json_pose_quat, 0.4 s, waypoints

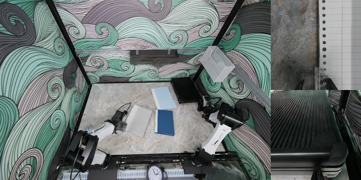R 453 -504 32, 94 9 -33, 8 -100 -5, 0. L 257 197 21, 39 -17 -91, -42 -91 -1, 29. Camera -103 95 889, 64 -1 -76, -2 -100 -1
{"right": {"position": [0.453, -0.504, 0.032], "rotation": [0.045, -0.815, -0.018, -0.577], "gripper": 0.000}, "left": {"position": [0.257, 0.197, 0.021], "rotation": [0.042, 0.953, -0.212, 0.214], "gripper": 0.029}}

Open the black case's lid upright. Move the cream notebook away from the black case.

{"right": {"position": [0.463, -0.505, 0.062], "rotation": [0.029, -0.797, -0.035, -0.602]}, "left": {"gripper": 0.028}}
